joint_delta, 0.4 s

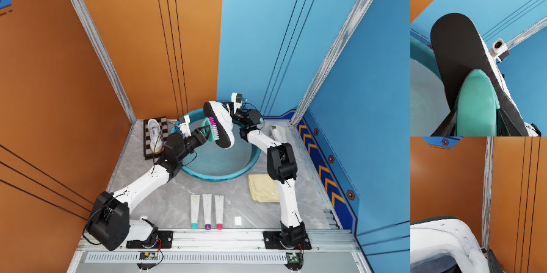R joints 18 135 109 63 -52 27, 528 7 340, 23 90 36, 96 -27 4, 22. L joints -30 77 54 28 13 -56, 377 50 331, 74 -67 4, -41 -40 82, 43. Camera -124 57 882, 64 1 -77, 1 -100 0

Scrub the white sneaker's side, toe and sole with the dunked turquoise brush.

R500500501500501501478 L356438412546327525457
